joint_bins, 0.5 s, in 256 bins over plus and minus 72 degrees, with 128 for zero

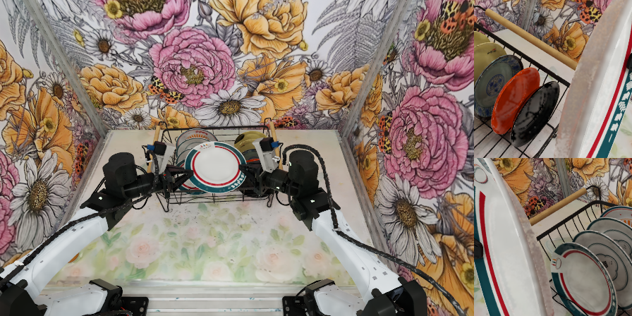R joints 20 65 52 0 -37 6, 310 -85 304, 52 83 -19, 80 -56 -24, 4. L joints -21 68 50 2 40 -11, 305 72 284, 45 -87 -20, -79 -49 35, 4. Camera -128 -66 882, 63 0 -77, 0 -100 0

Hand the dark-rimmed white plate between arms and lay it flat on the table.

128 128 129 127 128 128 0 128 128 128 127 128 128 0
